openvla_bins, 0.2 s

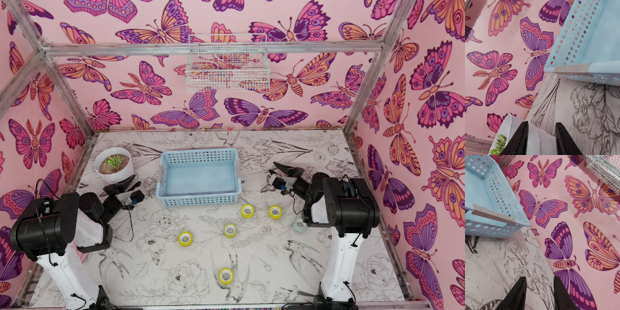R 149 47 970, -70 -54 47, 43 -84 -33, 31. L -340 90 952, 42 -64 65, 43 77 47, 30. Camera 892, 0 -63 -77

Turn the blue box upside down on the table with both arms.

116 127 132 146 124 105 84 134 126 132 138 127 154 83
